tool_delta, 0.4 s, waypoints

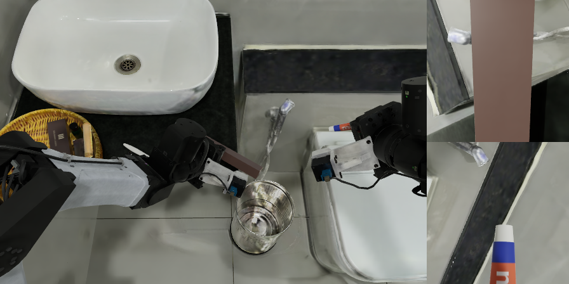R 252 488 301, -8 71 70, -42 -66 62, 15. L 20 674 347, 56 63 54, -35 77 -54, 21. Camera 701, 1 87 49, 100 -1 0

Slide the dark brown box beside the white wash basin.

R500500500501499502497 L497495500503497500498
